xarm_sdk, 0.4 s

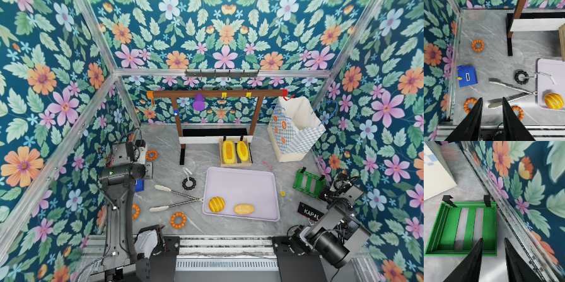R 224 -509 74, 63 -33 -70, -48 -88 -1, 37. L 239 339 257, 56 0 -83, 0 -100 0, 31. Camera -127 72 901, 63 -1 -78, 0 -100 1
right.set_servo_cartesian([223.9, -509.4, 74.1, -179.0, -45.7, -29.3])
right.set_gripper_position(338)
left.set_servo_cartesian([239.2, 339.1, 257.0, -179.9, -34.4, 0.2])
left.set_gripper_position(285)

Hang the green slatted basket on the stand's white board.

right.set_servo_cartesian([217.7, -510.0, 67.6, -179.6, -44.8, -28.9])
right.set_gripper_position(330)
left.set_servo_cartesian([239.0, 339.3, 256.8, -179.8, -34.3, 0.1])
left.set_gripper_position(281)
